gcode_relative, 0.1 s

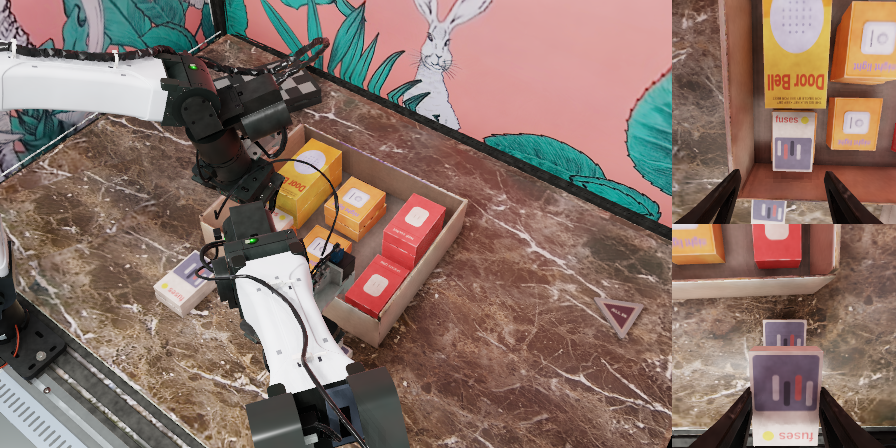R 195 -105 99, 27 -2 -96, 0 -100 3, 57. L 340 118 110, 28 3 -96, 6 -100 -1, 74. Camera -98 -377 813, 52 39 -76, 60 -80 0

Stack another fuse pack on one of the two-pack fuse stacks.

T1 G91 G1 X-0.1 Y0.0 Z-0.4 A0.1 B-0.1 C0.1 S49.9
T2 G91 G1 X0.6 Y0.4 Z0.2 A0.0 B0.0 C0.0 S74.1
